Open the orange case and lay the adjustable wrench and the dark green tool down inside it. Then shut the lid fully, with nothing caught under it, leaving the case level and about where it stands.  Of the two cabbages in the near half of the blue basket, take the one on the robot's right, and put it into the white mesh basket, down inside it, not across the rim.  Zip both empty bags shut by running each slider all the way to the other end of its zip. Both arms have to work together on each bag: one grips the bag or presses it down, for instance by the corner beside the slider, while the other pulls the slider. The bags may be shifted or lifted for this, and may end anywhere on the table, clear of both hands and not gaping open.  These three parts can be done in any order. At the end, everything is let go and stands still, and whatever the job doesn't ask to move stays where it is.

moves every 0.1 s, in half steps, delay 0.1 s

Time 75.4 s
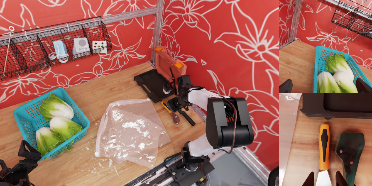C549 R546678380483590539586494551033 L388636304440502580574463557095

R499490506506500503500
R499496504
hold
hold
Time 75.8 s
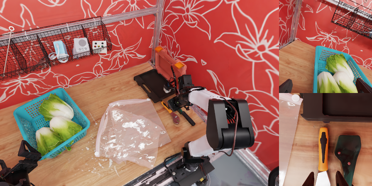C549 R546677380481589541586495551033 L388636304440502580574463557095

hold
R500520498
R499538494496502499500
R499550494
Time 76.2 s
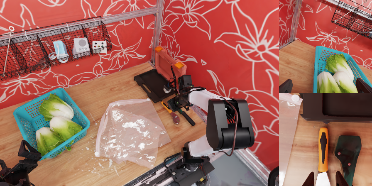C549 R546679380481589541586494551033 L388636304440502580574463557095

R500550500
R499538506
R498530510
R498524512
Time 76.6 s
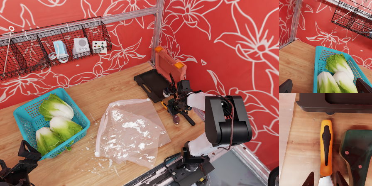C549 R546685379482590540586495550033 L388636304440502580574463557095

R498526510
R499522506
R497520504
R497522504
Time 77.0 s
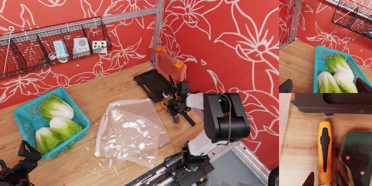C549 R546687380482589541587495550033 L388636304440502580574463557095

R497526504
R497526504
R498520502
R498514502
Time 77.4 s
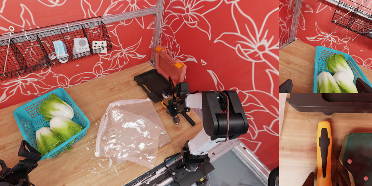C549 R546690381482589541587495550033 L388636304440502580574463557095

R498510500
R498512498494500497500
R498512498494500497500
R499512496494500497500
